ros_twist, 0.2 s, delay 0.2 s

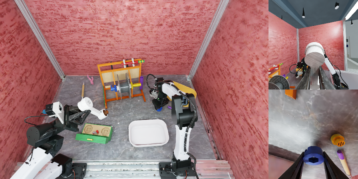R 388 -245 42, -1 2 -100, 51 -86 -3, 46. L 146 121 421, 24 -86 45, -96 -28 -2, 18. Camera -131 -60 883, 63 -1 -77, -1 -100 0

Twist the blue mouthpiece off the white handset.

right_twist: {linear: {x: 0.000, y: 0.002, z: -0.028}, angular: {x: -0.02, y: 0.01, z: 0.00}}
right_gripper: {position: 0.033}
left_twist: {linear: {x: 0.000, y: 0.000, z: 0.000}, angular: {x: 0.00, y: 0.00, z: 0.00}}
left_gripper: {position: 0.003}
